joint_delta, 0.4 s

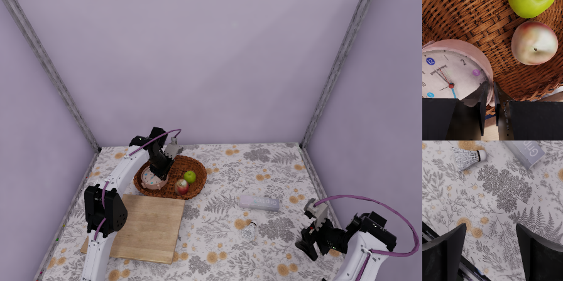R joints -49 68 54 -77 -50 -89, 191 -363 162, 58 50 -64, 65 -76 -2, 69. L joints -17 140 136 -70 7 20, 481 148 104, 24 -21 -95, -62 -78 1, 8. Camera -75 -62 885, 71 0 -71, -2 -100 -1

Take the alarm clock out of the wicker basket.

R500500500500500500499 L499458514494497500492
